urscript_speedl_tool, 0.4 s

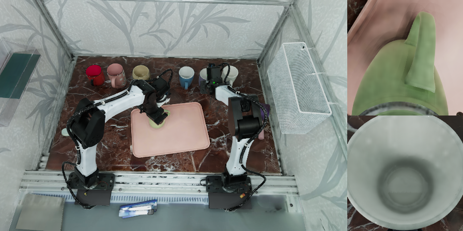R 201 925 660, 0 78 63, 100 0 0, 14. L -80 898 464, 6 99 8, 73 1 -68, 94. Camera 989, 2 89 46, 100 -2 0

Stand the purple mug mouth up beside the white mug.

speedl(in_tool([0.000, 0.001, 0.001, 0.00, 0.00, -0.02]), a=5) # right
rq_move(134) # right
speedl(in_tool([0.000, 0.000, 0.027, 0.00, 0.00, 0.00]), a=5) # left
rq_move(115) # left
